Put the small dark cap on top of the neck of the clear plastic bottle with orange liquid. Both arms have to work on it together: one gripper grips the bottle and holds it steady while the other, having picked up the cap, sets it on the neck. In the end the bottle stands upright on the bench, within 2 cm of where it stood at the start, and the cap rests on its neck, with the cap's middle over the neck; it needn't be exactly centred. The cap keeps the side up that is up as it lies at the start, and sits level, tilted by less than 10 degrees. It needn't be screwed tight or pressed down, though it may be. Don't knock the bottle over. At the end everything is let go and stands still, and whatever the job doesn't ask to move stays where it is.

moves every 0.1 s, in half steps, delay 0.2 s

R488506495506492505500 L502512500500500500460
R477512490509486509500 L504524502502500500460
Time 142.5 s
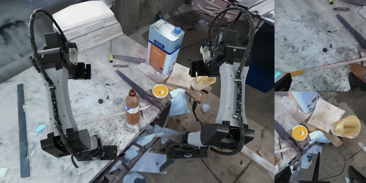C558 R572638362497589546600502504093 L437636356498588548600501503093

R458522482516474516500 L506542503502500500473
R442518480526466523500 L506546505506498501493
R434516481532458525500 L507544507512498501500
R429512485535456528500 L507544513514496501500
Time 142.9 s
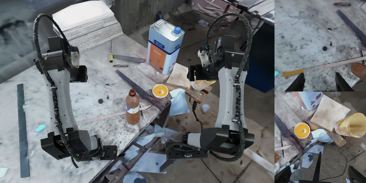C558 R569644358489588547599507511093 L437643356499589545600500503048

R427512488537454530500 L507544515514496503500
R425512490537452530500 L506542519514496503500
R423512488537452530500 L504544519514496501500
R423510488539450530500 L502544518516494502500
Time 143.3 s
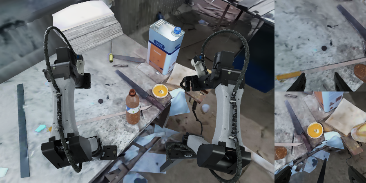C558 R560649354468579553594517531093 L439654355499589546600500503048

R423508484539452530500 L504544519516494502500
R423506482539452530500 L506542519516496502500
R424504480539452532500 L506540521516496502500
R424504480539450532500 L504542521514496501500
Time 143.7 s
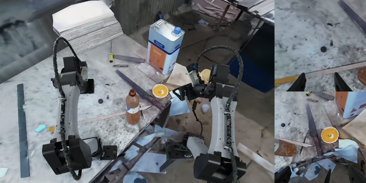C558 R550655350448566554583523551093 L441664356499588547600500503048

R424504478539450532500 L504542521514494501500
R424504474539450532500 L504542519514494501500
R422502472541450532500 L504542519516494502500
R425502470541452532500 L504542519516496502500
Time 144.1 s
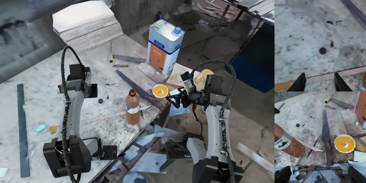C558 R540660346429551549567526570093 L442674356498588548600500504048

R427502470541452532500 L506542521516496502500
R431500471539454534500 L506542523516496502500
R436496473537456534500 L506538523516496502500
R444492476531462531500 L502532522514494501500
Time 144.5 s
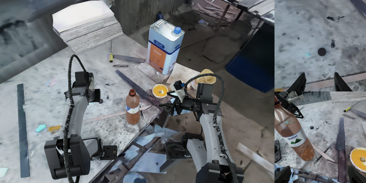C558 R530666341414534538546520586093 L443684357498587550600500504048

R454486479529466527500 L502524522514494501500
R467478487524476521500 L500512520512494501500
R473480487520480516500 L500512516510496499500
R477484488514482516500 L499512514508496499500
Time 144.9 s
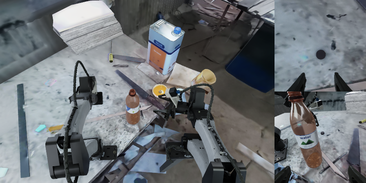C558 R523668338406520527530514594093 L444690358497585553600500505048

R478492484511482513500 L501514510506496501500
R480496484509482513500 L501516508
R480494484511484511500 L501514508
R482496484511484511500 L501514508
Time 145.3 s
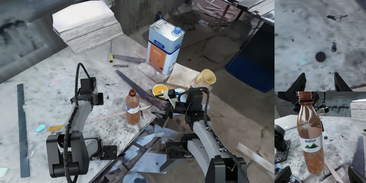C558 R520668337404514522524510597093 L444692359497584554600500506048

R482494484511484511500 L501516506
R487492487509486509500 L501510506
R491490489507490507500 L499504506
R495488489506492505500 L499500506
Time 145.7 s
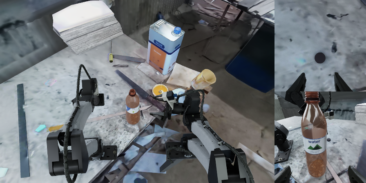C558 R518670336402510517518508598093 L445695359496584554600501506048

R495492487502494504500 L500500504
R495496487500494502500
R497498488500494502500
R497498490
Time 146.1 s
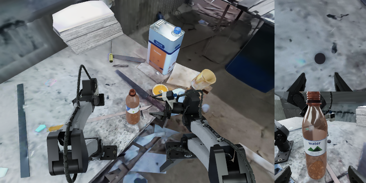C558 R517669337402508517517507598093 L445694359496583555600501506048

R499500494
hold
hold
hold
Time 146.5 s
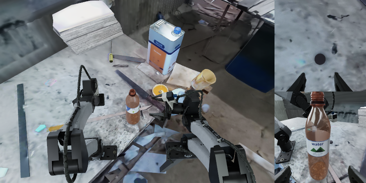C558 R517668335401508515515507599093 L444695360496583556600501507048

hold
R486508501 L499510508
R470514501 L499520514
R449518507 L500534524
R438518520500508500500 L499542530
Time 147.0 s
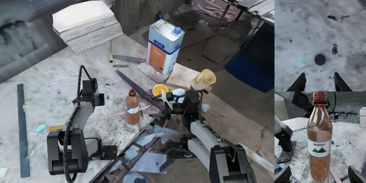C558 R515669333401507511511507599093 L444696360495583555600501507048

R434508531504514500500 L499540532
R442496538510518503500 L499534528506500499500
R452486541512520505500 L499524526508500499500
R470476541514518505500 L500512522508500499500
